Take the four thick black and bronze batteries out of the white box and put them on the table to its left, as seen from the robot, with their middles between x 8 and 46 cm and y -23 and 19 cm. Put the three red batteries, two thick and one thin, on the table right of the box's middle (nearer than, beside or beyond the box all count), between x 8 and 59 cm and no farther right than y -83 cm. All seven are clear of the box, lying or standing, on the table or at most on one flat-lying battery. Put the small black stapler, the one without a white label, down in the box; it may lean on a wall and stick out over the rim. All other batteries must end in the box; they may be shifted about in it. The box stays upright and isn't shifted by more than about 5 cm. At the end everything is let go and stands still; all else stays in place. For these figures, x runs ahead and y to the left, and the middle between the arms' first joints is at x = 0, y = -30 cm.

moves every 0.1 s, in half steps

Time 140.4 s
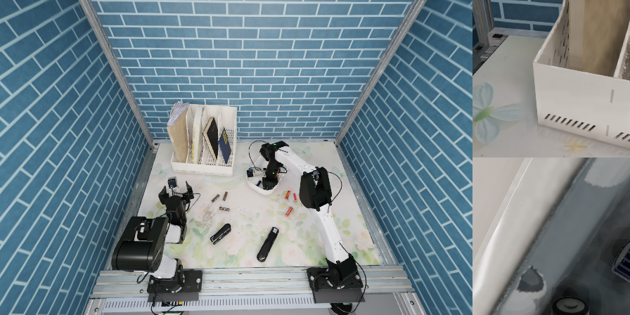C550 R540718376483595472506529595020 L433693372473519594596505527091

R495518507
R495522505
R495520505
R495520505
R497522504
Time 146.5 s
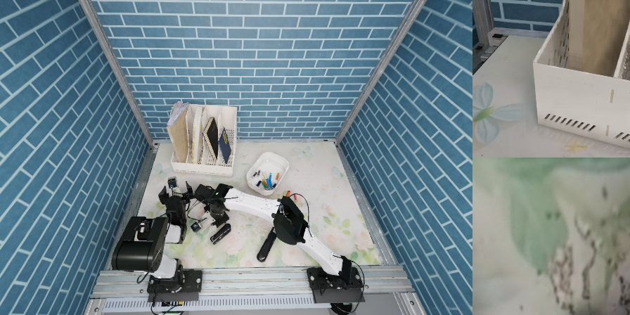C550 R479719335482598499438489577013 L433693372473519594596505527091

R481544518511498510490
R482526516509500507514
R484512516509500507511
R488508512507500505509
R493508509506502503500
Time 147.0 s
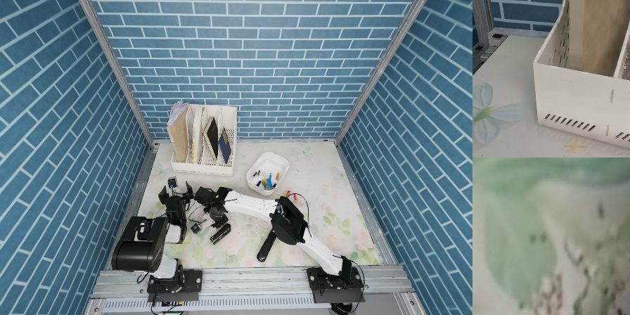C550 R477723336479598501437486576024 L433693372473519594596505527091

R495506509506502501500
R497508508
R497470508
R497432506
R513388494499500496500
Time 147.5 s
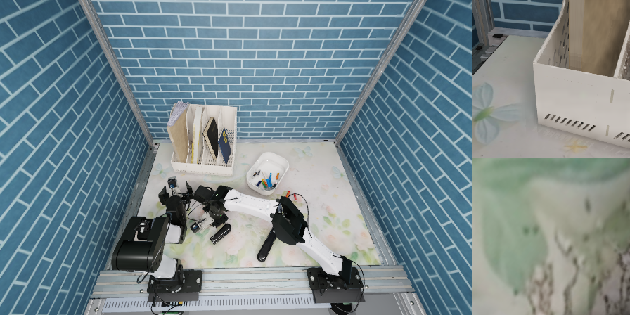C550 R476718337479598501437485576024 L433693372473519594596505527091

R531362480493500493500
R558394462488498486534
R572436448482498481534
R574462446482496481519
R557460453486498488500
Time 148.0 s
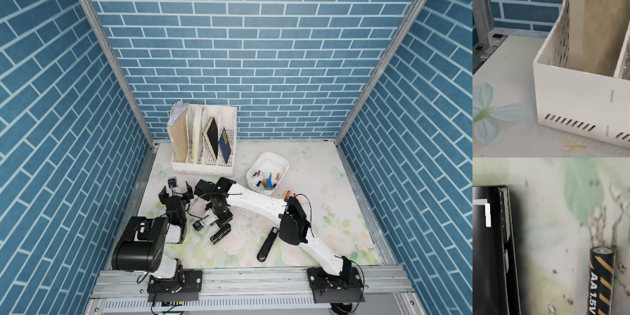C550 R485707331489599494436497576057 L433693372473519594596505527091

R537454465490498497500
R519462476
R510472483499498506500
R504480488501498508500
R495482493503500510500
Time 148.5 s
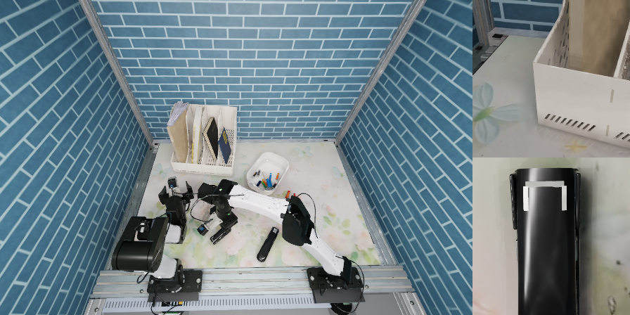C550 R490708327494599489435505576057 L433693372473519594596505527091

R488480496502500512500
R486476498504500513500
R488476498504500513500
R490474499504500513500
R490468499504500513500
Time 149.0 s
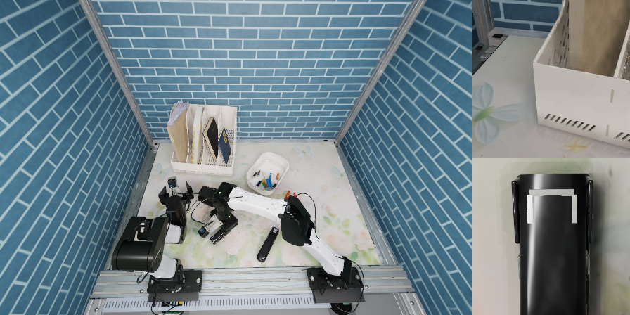C550 R490712327495599488435505576057 L433693372473519594596505527091

R488460500504500513500
R488456500504500513500
R490456501504500513500
R490456501504500513500
R490456501504500513500
R490456501504500513500
R490456501504500513500
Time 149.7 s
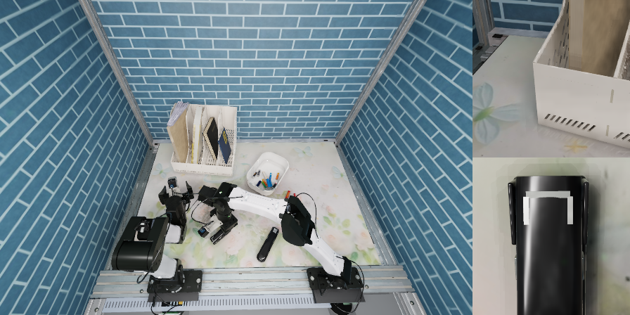C550 R490711327493599489435504576057 L433693372473519594596505527091

R490462501503500510500
R494478499501500506500
R498496498
R498506498
R500506500
R500506500
R500506500
R500506500
R500506500
R500506500
R500506500
R500506500
R500506500
R500506500
R500506500
R500506500
R500506500
R498510498500502500500
R498516498500504498500
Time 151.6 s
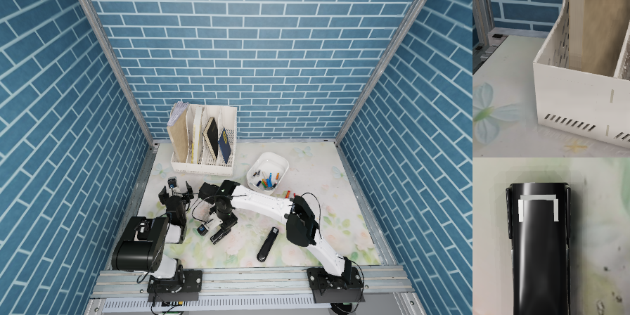C550 R488707327488599490435500576057 L433693372473519594596505527091

R501520496500506498500
R501522494500506498500
R501526496500508498500
R498520498502506498500
R498516500502508500500
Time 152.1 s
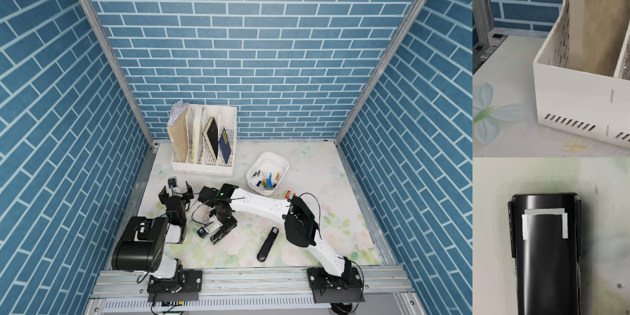C550 R488710326489599490436501577057 L433693372473519594596505527091

R498518500502506500500
R500518498502508498500
R498516500504506499500
R498514500504506501500
R500518500504506499500
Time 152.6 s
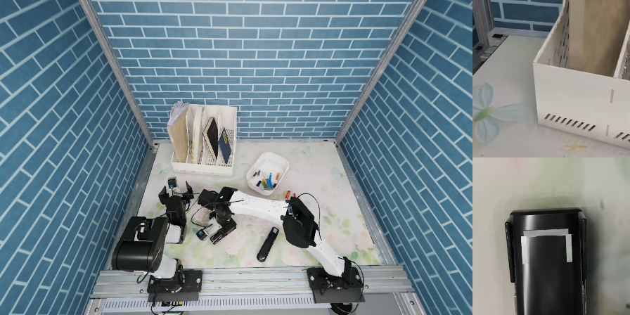C550 R488713325489599490437501578057 L433693372473519594596505527091

R502514502502506498500
R501510504504506499500
R503514505
R505520505503504496500
R505520505
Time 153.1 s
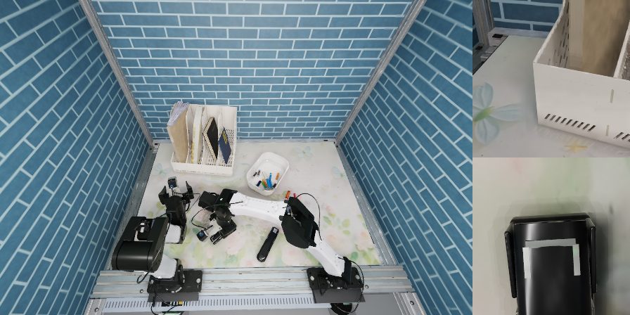C550 R488716324489599490438501579057 L433693372473519594596505527091

R505522505
R507524505501502494500
R508526503501502494500
R508528503501502494500
R508532503501502492500
R510538503501502492500
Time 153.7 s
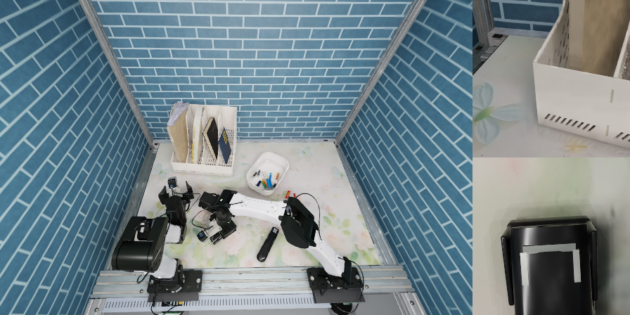C550 R488717324489599490438501579057 L433693372473519594596505527091

R510542501501502492500
R512544502501502492500
R512546502501502492500
R510544503501502492500
R510544503501502492500
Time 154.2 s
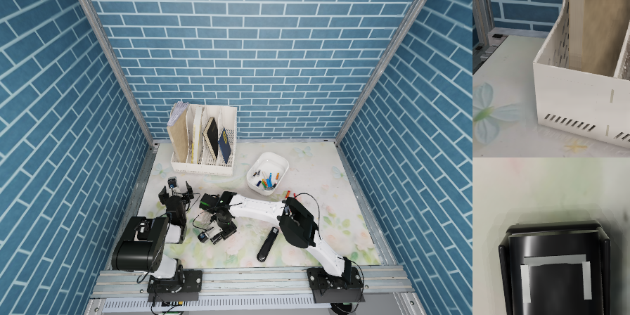C550 R488720324489599490438501579057 L433693372473519594596505527091

R510546503501502492500
R510544503501502492500
R510546503501502492500
R512546504501502492500
R512544502501502492500
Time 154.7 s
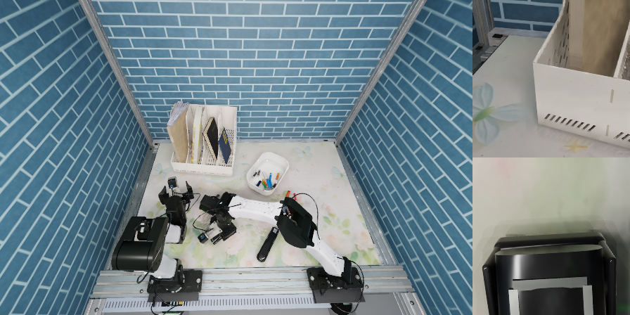C550 R488723324489599490438501579057 L433693372473519594596505527091

R500500500500500500500
R500500500
hold
hold
R498500502500500500460
R498500502500500500460
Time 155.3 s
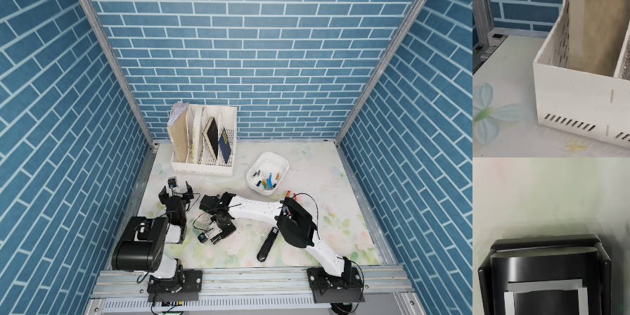C550 R488723324488599490438501579036 L433693372473519594596505527091

R498500502500500500478
R498500502500500500484
R498502502500500500484
R498500502500500500484
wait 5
R502504500
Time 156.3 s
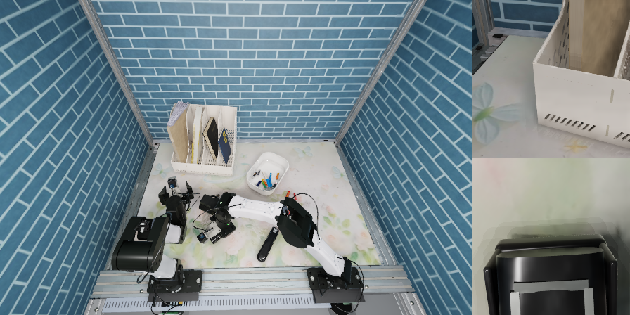C550 R487723324488599491438500579033 L433693372473519594596505527091

R502506498
R502506498
R502506498
R502506498
R502506498
R502504500
R502504500
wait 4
R502466500500504500490
R502432500502506500490
R510390514504512503490
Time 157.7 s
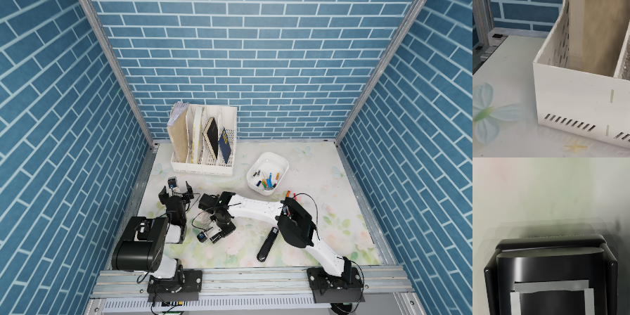C550 R487720324489599490439501579033 L433693372473519594596505527091

R520358527506516503490
R540370546508522503490
R556386564511526506490
R568412576511528506490
R558440563512522502490
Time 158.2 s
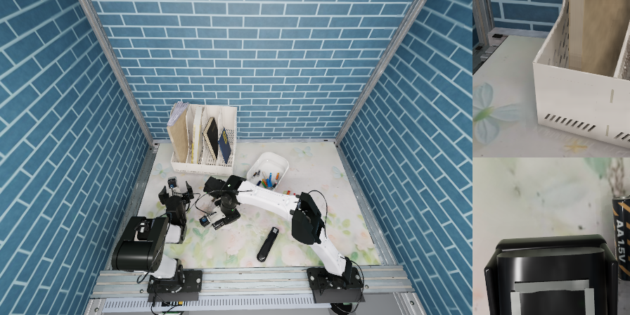C550 R492703333485599494448498586033 L433693372473519594596505527091

R556460558510520501490
R556470560512518502490
R561470567512520504490
R548462563515518508490
R546458573517518510490
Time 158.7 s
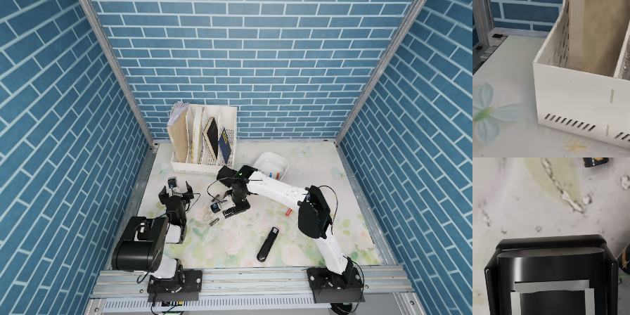C550 R503703344487599496459498591033 L433693372473519594596505527091

R544458573519516511490
R549460580519516509490
R541464564517514508490
R547464569517514506490
R549464571517514506490
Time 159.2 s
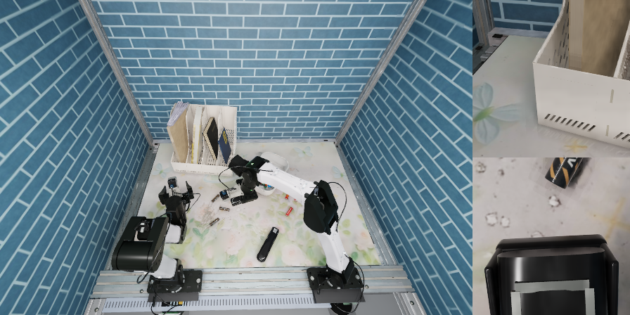C550 R511702356485599501469494595033 L433693372473519594596505527091

R554460578519516509490
R545460567517514506490
R547458569519514507490
R547458571519514507490
R549456580521516509490
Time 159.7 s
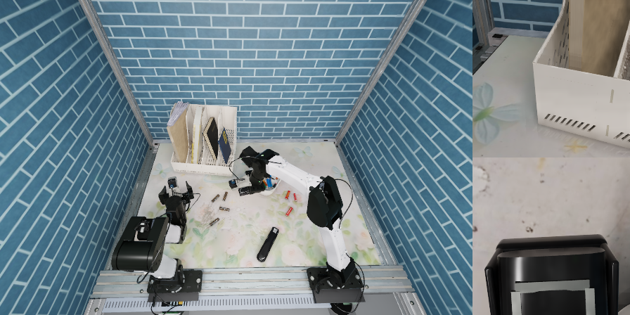C550 R521702367484599506478491597033 L433693372473519594596505527091

R541456570521514509490
R542454577521514507490
R541454581521514507490
R546454587521516507490
R541468570518514504490
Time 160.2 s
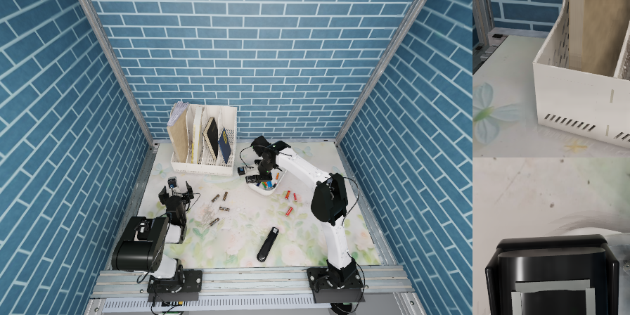C550 R529697380481597515489483598033 L433693372473519594596505527091

R547484571514516502490
R546492573512516502490
R553492584514516502490
R545490569512514502490
R549488569512516502490
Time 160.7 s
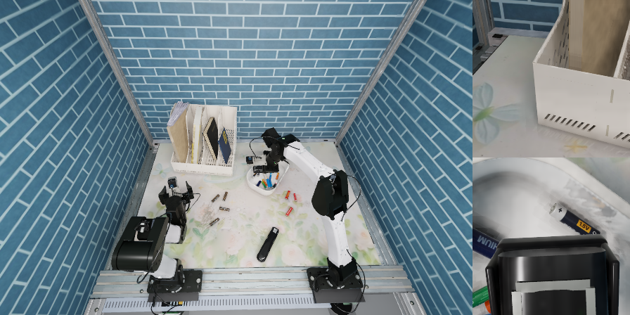C550 R539696393481596521500479598033 L433693372473519594596505527091

R546486573512516502490
R551488580512518502490
R543492565510514499490
R552502562508516499490
R552512562506518499490
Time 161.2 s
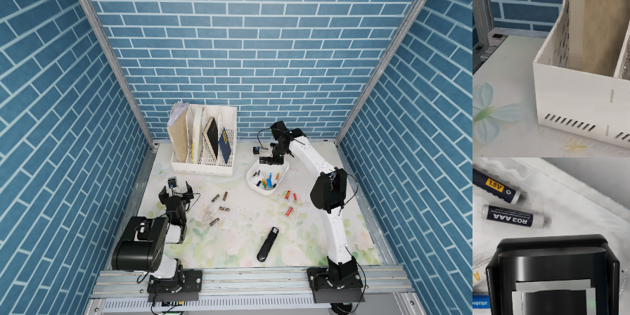C550 R546695405481595527509475596033 L433693372473519594596505527091

R553516568508520499490
R543542554500516498490
R533564537491514495490
R519556521491510495490
R513564510489508492490
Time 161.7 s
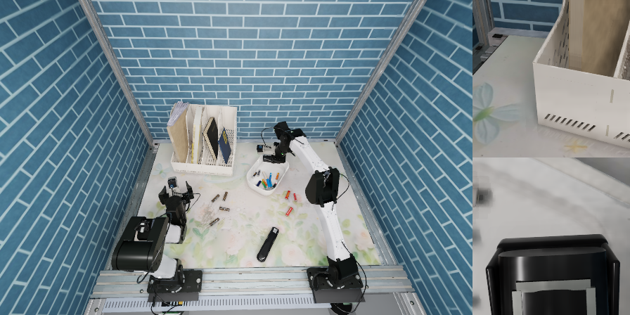C550 R553706413484596524515478596033 L433693372473519594596505527091

R510568499489508492490
R509566505493508493490
R507568509495506493490
R507558511499506496490
R507550511501506496490
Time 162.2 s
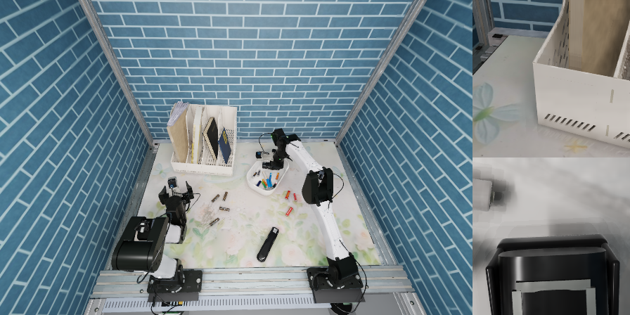C550 R553718412487598516516486598033 L433693372473519594596505527091

R507540511505506497490
R504536513506504497490
R504526513506504497514
R504512515506504499510
R504512513506504499507
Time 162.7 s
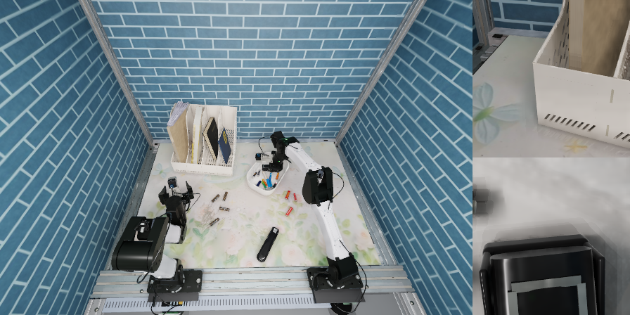C550 R553722413487597518516484597043 L433693372473519594596505527091

R506514503
R506514503
R506514503
R506490503
R506464503504504499500
R506436501506504499500
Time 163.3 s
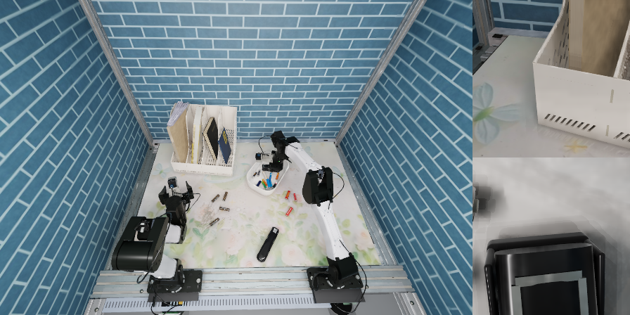C550 R553721413487597518516484597043 L433693372473519594596505527091

R506414501508504499500
R510388489508504499500
R513370480508504499500
R520354460506504499500
R523340451508504499500
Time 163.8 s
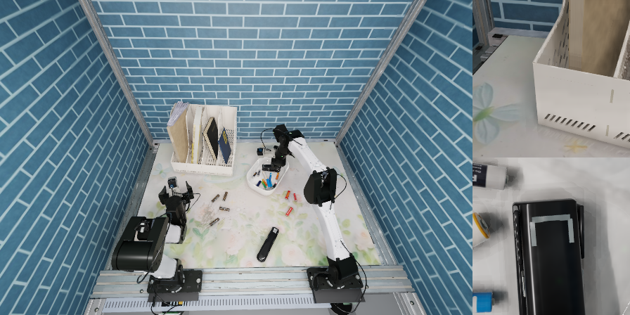C550 R554706410487597518516484597043 L433693372473519594596505527091

R523348451508504499500
R523368453508504499500
R519416466504504499500
R515454480
R512474490
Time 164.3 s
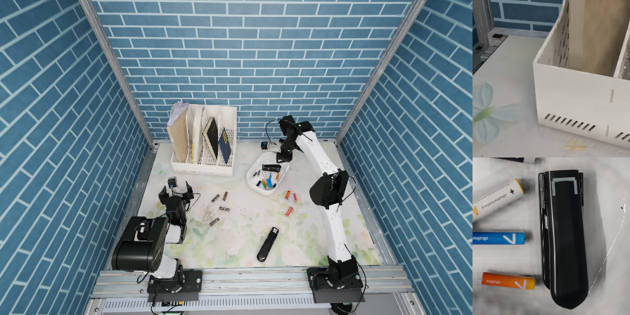C550 R556690404486597520516482597043 L433693372473519594596505527091

R509476495
R508476499504504499500
R508476501506504499500
R508476503506504499500
R508482503506504499500
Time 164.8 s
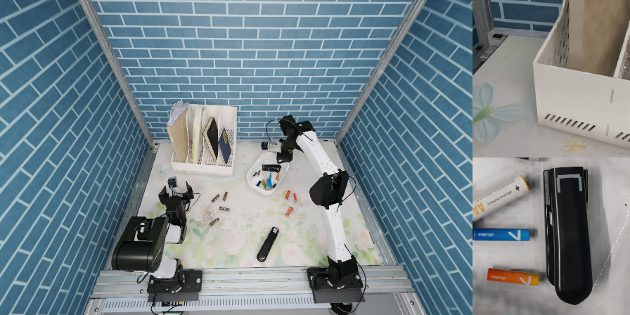C550 R556689403486597519516483597043 L433693372473519594596505527091

R508482503506504499500
R508482503506504499500
R508480503506504499500
R508480503506504499500
R508478503506504499500
R508478503506504499500
R506478503506504499500
R506478503506504499500
R508478503506504499500
R508478503506504499500
R508478503506504499500
R506478503506504499500
R506478503506504499500
R506478503506504499500
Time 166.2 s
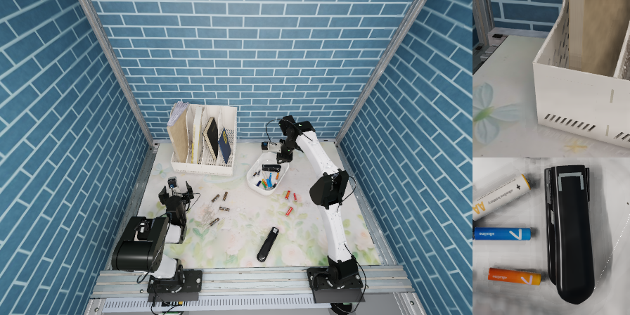C550 R556690403487597519517483597043 L433693372473519594596505527091

R506478503506502499500
R506478503506502499500
R506478503506502499500
R506478503506502499500
R506478503506502499500
R504480503506502501500
R504480503
R502488502
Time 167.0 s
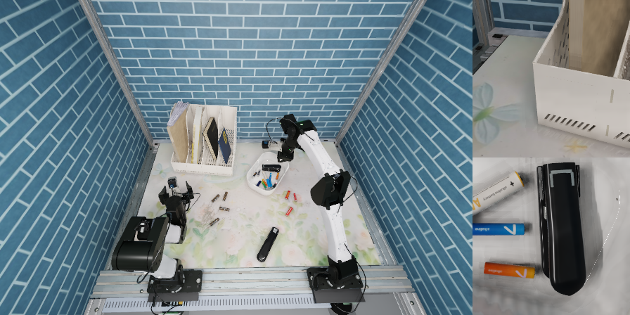C550 R557687403487597522517481597043 L433693372473519594596505527091

hold
R498506502
R498506502
R500506502
R500506502
